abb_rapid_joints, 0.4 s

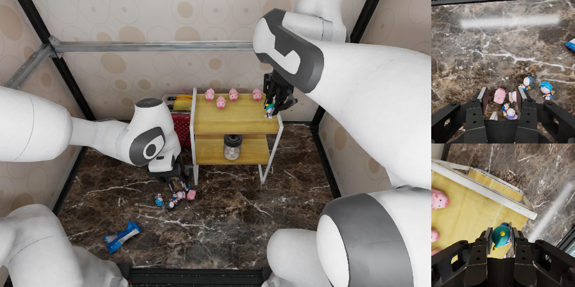R joints -9 -27 12 -130 15 105 15, 422 -232 404, 3 15 -99, -88 -46 -10, 26. L joints -47 -18 11 -158 -12 136 107, 275 65 174, -17 -13 -98, -2 99 -13, 40. Camera -137 -69 892, 64 1 -77, 2 -100 0
T_ROB_R: MoveAbsJ [-9.2,-26.7,12.4,-129.8,14.6,105.3,15.5], vmax, fine, tool0;
T_ROB_R: g_MoveTo 26.2;
T_ROB_L: MoveAbsJ [-47.0,-17.8,11.3,-157.6,-11.8,136.2,107.2], vmax, fine, tool0;
T_ROB_L: g_MoveTo 39.9;

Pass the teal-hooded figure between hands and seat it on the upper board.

T_ROB_R: MoveAbsJ [-9.6,-27.6,13.1,-131.3,14.3,106.7,16.6], vmax, fine, tool0;
T_ROB_R: g_MoveTo 0.8;
T_ROB_L: MoveAbsJ [-47.2,-5.2,8.8,-157.0,7.5,143.1,122.1], vmax, fine, tool0;
